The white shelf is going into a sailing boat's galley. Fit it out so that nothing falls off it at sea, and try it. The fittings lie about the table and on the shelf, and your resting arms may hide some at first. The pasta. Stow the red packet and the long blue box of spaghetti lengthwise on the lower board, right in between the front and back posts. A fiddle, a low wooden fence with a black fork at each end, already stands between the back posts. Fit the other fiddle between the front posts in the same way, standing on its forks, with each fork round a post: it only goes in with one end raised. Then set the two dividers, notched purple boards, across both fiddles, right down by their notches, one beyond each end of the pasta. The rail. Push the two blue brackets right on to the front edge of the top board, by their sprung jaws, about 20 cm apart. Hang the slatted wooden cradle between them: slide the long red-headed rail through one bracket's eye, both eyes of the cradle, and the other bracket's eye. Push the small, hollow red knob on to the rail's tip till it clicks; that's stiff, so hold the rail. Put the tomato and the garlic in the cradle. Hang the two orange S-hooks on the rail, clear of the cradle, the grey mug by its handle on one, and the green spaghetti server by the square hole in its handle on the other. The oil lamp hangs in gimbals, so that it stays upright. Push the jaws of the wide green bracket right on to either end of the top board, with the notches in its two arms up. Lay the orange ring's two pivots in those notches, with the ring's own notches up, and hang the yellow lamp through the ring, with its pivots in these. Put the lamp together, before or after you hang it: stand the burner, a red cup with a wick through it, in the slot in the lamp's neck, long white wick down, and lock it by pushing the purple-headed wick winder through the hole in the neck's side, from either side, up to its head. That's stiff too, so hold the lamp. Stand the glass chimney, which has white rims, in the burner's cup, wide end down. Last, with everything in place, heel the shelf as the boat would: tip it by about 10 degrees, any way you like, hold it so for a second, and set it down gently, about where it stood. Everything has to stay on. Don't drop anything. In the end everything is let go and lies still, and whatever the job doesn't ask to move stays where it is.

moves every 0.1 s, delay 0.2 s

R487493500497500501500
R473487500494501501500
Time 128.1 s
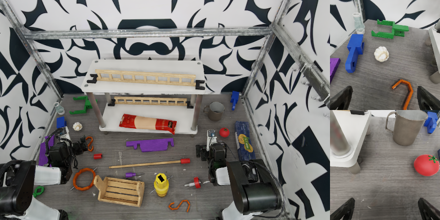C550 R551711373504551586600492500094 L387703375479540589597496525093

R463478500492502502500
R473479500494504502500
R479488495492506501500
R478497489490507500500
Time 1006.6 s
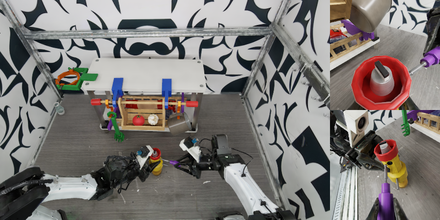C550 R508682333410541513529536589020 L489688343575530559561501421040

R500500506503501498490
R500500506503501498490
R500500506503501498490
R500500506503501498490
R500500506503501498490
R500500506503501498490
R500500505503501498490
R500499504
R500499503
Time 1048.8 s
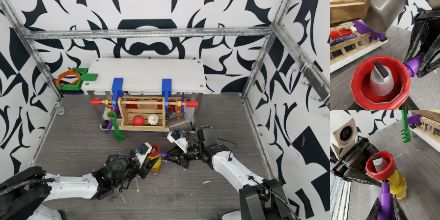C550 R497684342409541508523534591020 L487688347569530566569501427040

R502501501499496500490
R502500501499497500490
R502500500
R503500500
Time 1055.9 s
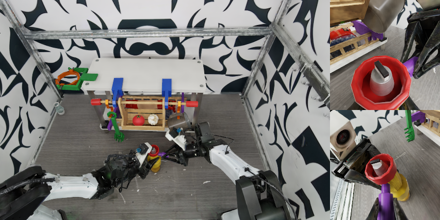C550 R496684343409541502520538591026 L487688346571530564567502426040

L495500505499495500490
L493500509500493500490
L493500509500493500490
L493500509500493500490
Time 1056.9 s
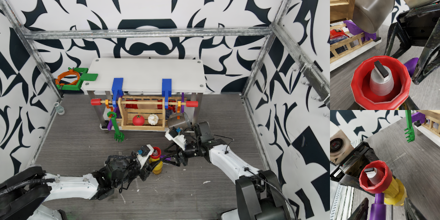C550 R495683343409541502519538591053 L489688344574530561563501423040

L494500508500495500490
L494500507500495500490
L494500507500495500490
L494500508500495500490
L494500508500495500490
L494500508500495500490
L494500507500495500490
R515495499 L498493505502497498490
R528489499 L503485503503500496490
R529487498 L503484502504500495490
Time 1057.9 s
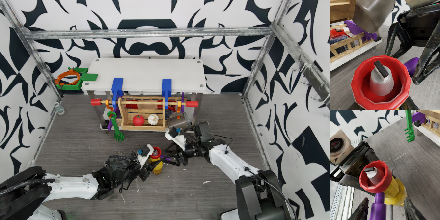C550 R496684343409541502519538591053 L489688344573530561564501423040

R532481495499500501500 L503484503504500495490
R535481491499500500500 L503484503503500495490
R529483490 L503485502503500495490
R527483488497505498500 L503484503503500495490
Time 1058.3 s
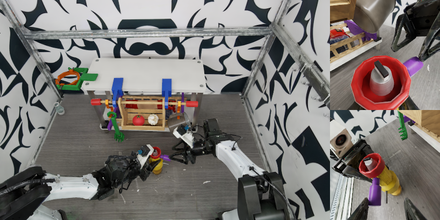C550 R507681345410544506524537590053 L489688344573530561564501423040

R527485487496511496500 L503485503504500495490
R533484489496518493500 L503484503504500495490
R539487493495522490500 L503485503504500495490
R540496494491524489500 L503485503503500495490
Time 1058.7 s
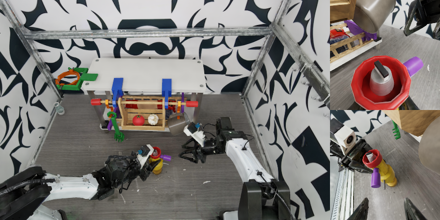C550 R516674344413546516534533588053 L489688344573530561564501423040

R541501496488524488500 L503484503503500495490
R542502497488525488500 L503484503503500495490
R542499498489525488500 L503485503504500495490
R542496500491525488500 L503484503504500495490
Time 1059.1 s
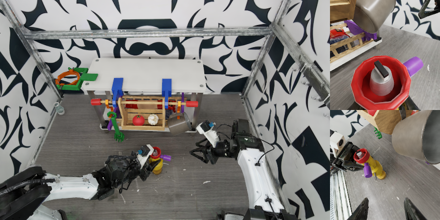C550 R528672344424556534557532576053 L489688344573530561564501423040

R543496501492525487500 L503484503504500495490
R542497501492525487500 L503484503503500495490
R543498501492526487500 L503484503503500495490
R542498502492526487500 L503485502503500495490
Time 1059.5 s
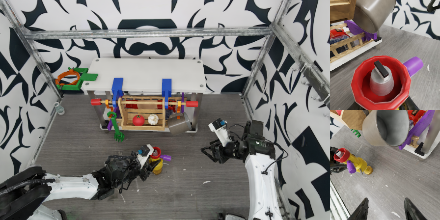C550 R541670346441566548577527558053 L489688344573530561564501423040

R542498502493526487500 L503484503504500495490
R540498503494527486500 L503484503504500495490
R540497502494527486500 L503484502504500495490
R540495503496528486500 L503484503503500495490
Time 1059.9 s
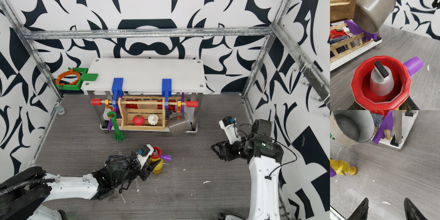C550 R551670347462575554591520536053 L489688344573530561564501423040

R540492505498528485500 L503485503503500495490
R539492505499529485500 L503485502503500495490
R538489506500528485500 L503484503504500495490
R530489506501522488500 L504469503505500494490
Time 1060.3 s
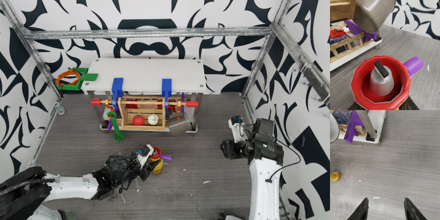C550 R561670347485582556599510512053 L489688344573530561564501423040

R522489505502515491500 L505454503506500492490
R515490504503509494500 L505446504506500491490
R511491504503506496500 L505434505507500490490
R508490504504504497500 L507424507509500487490
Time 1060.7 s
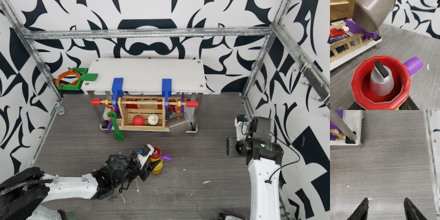C550 R566670347500584555600502497053 L489688343573534560563501423040

R507490504504503497500 L508425507511500485490
R507490505504502497500 L509429508512500483490
R507490504504502497500 L509427508513499482490
R507490504504502497500 L509429508513500482490
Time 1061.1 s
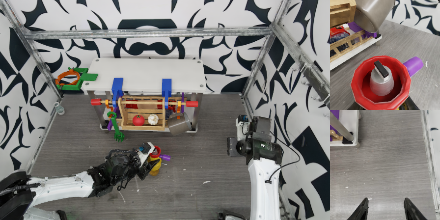C550 R566670347501584555600502495053 L488685343571538559563501423040

R506490505504502497500 L510427509513499481490
R506490505504502497500 L510426509514499480490
R506490505504502497500 L510427509514499480490
R507490504504502497500 L510428509514499480490
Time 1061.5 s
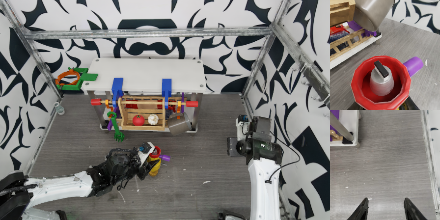C550 R566670347501584555600502495053 L488685343571540558563501423040

R507491504504502497500 L510428510514499480490
R507490504504502497500 L510428510515499480490
R506491504503502497500 L510428510515499480490
R506491504503502497500 L510427510515499480490
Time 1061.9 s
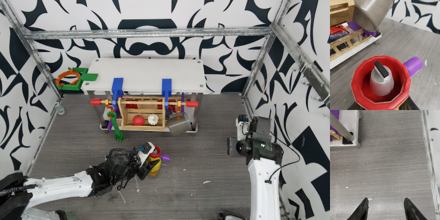C550 R566670347501583555600502495053 L488685342571541558563501422040

R506491504503502497500 L510428510515499480490
R507491504503502497500 L510428510515499480490
R507490504504502497500 L510428510515499480490
R505492504503502497500 L510428510515499480490
R504493503503501497500 L510427510515499480490
R500500500500500500500 L500500500500500500490
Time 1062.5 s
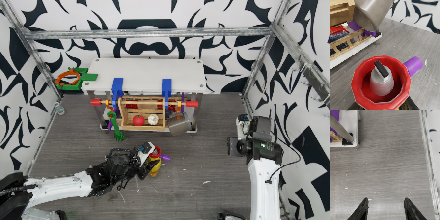C550 R567669347502583556600501495053 L488684343571540558563501423040

L500500500500500500490
L499510499
L501504500
L503497502502500497490
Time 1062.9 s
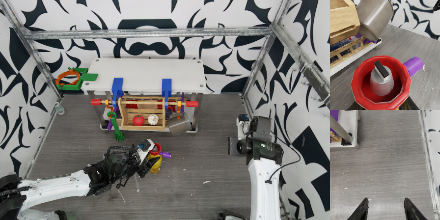C550 R567669347502583556600501495053 L488682343571540558563501423040

L504494503503500496490
L504493503503500495490
L504492504504500495490
L504492504504500495490
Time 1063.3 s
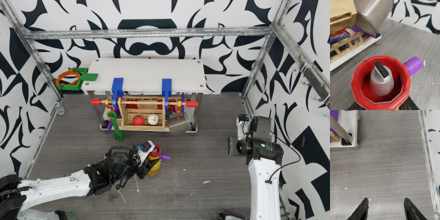C550 R567669347502583556600501495053 L488683342570542558563501422040

L504492504504500495490
L505480505504500494490
L506453506506499492490
L506425506508499490490
L505412506509499487490
L504425506510499486490
L502454505508499490490
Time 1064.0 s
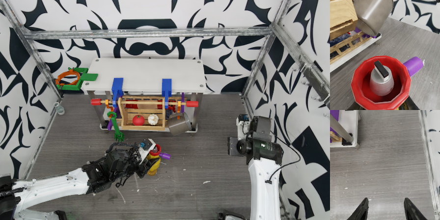C550 R567669347502583556600501495053 L489673342570541558563501422040

L501484504504499495490
L502495504502499498490
L503491505503499496490
L504487505504499495490
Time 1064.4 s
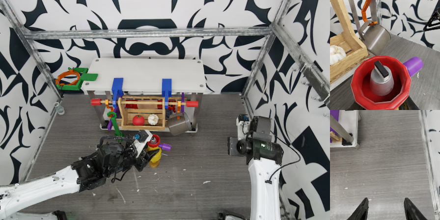C550 R567669347502583556600501495053 L488664342572536559563501422040

L504485506505499494490
L504484506505499493490
L505483506505499493490
L505483506505499493490
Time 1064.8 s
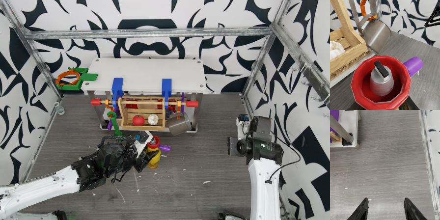C550 R567669347502583556600501495053 L488665342572538559563501422040

L505483506505499493490
L505483506505499493490
L505483506505499493490
L505483506505499493490
L505484506505499493490
L505485505505500494490
L504488504504500495490
L503491503503500496490
L502492503503500497490
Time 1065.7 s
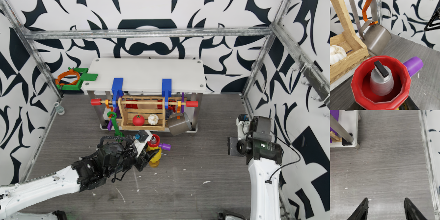C550 R567669347502583556600501495053 L489663343572534560564501423040

L502492503503500497490
L502493503503500497490
L502492503503500497490
L502492503503500497490
L502492503503500497490
L502493503503500497490
L502493503503500497490
L502493503502500497490
L501495502
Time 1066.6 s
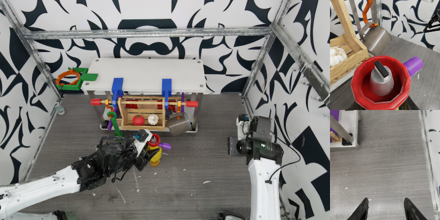C550 R567669347502583556600501495053 L489662343573533560564501423040

L501496502
L502496502
L502496502
L502496502
L501496502
L501495502
L501496501
L501496501
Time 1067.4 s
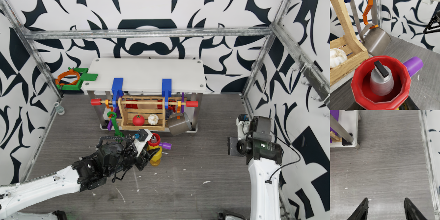C550 R567669347502583556600501495053 L489662343573532560564501423040

L501497501
L501497501
L488490501502500499490
L474483501502499499490
L473482499
L465478498502499499490
L464482496
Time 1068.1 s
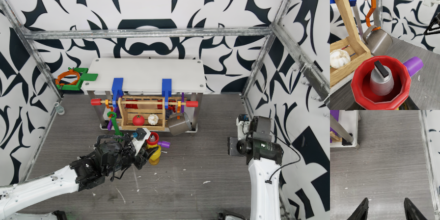C550 R567669347502583556600501495053 L485658345572530562565501424040

L470492495
L469493495499502503490
L468492495499502503490
L474493495499503502490
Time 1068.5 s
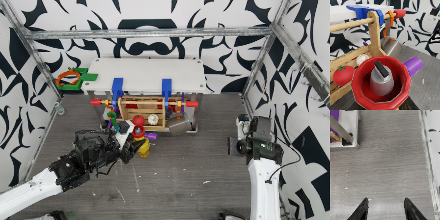C550 R567669347502583556600501495053 L474651346571527566568501427040

L471487496500503501490
L470482496500504500490
L476483495500504500490
L473476496501504500490
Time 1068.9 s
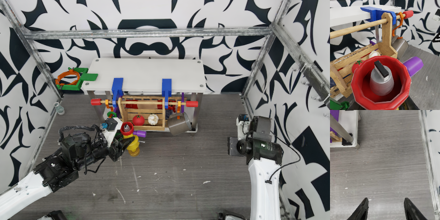C550 R567669347502583556600501495053 L464649348569528567569501428040

L471473495501505499490
L466471497501506499490
L462470498501505499490
L466471496501506499490
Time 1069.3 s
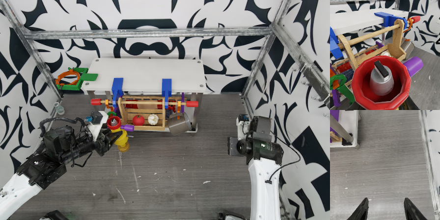C550 R567669347502583556600501495053 L452642351567527570572500431040

L470473494500508499490
L473475494499509499490
L473477497498510499490
L474480500497510499490
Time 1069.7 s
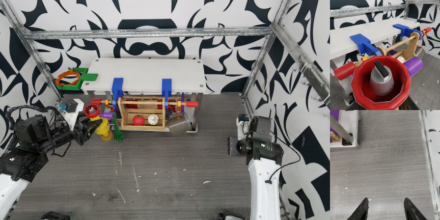C550 R567669347502583556600501495053 L437630355564523574575502434040

L475483500496510498490
L476483499496510497490
L477483499496510496490
L477482499496509496490
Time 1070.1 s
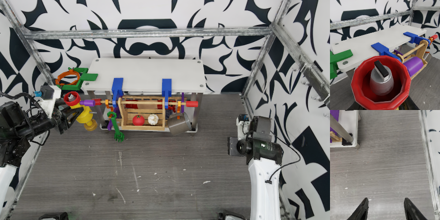C550 R567669347502583556600501495053 L423621360562521575577504436040

L477482500496509495490
L477483501495509494490
L478484502495509493490
L478485502495508492490
